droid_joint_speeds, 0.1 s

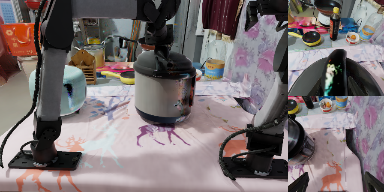R joints -18 64 104 -90 -12 -14, 207 -339 373, 66 0 -75, 1 -100 0, 93. L joints -56 105 103 -36 -41 -34, 369 -34 298, 88 -12 -46, -8 -99 10, 41. Camera -467 -2 437, 91 4 -41, 4 -100 1

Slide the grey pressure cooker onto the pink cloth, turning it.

[0.00, 0.00, 0.00, 0.00, 0.00, 0.00, 0.00, -0.06, -0.21, -0.27, 0.31, 0.64, 0.89, 1.00]
